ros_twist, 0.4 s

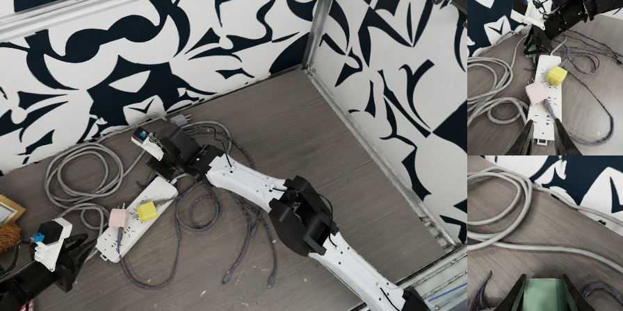R 625 26 29, 63 48 -61, 61 -79 0, 42. L 436 217 127, 44 -74 -51, -85 -52 3, 26. Camera 164 -9 776, 43 -20 -88, -45 -89 -1

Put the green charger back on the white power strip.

right_twist: {linear: {x: -0.015, y: 0.000, z: 0.066}, angular: {x: -0.02, y: 0.03, z: -0.04}}
right_gripper: {position: 0.000}
left_twist: {linear: {x: 0.000, y: 0.000, z: 0.000}, angular: {x: 0.00, y: 0.00, z: 0.00}}
left_gripper: {position: 0.026}
